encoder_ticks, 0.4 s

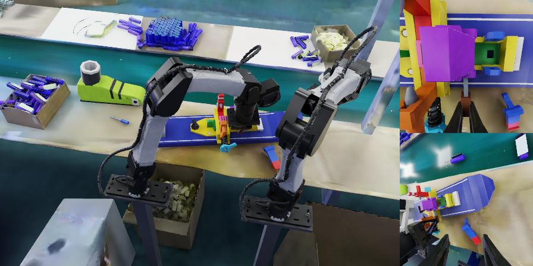R joints -29 81 72 -71 -35 -19, 281 -269 189, 41 43 -81, -2 -88 -48, 46. L joints -56 110 86 -61 -14 -70, 249 -72 83, 25 6 -97, 25 -97 0, 11. Camera -579 -89 970, 66 12 -74, 19 -98 0
1713,2974,2869,1243,1650,1828,46,1414,3298,3029,1357,1887,1255,11

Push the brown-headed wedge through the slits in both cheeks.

1713,2974,2869,1243,1650,1828,46,1437,3308,3044,1363,1878,1281,0
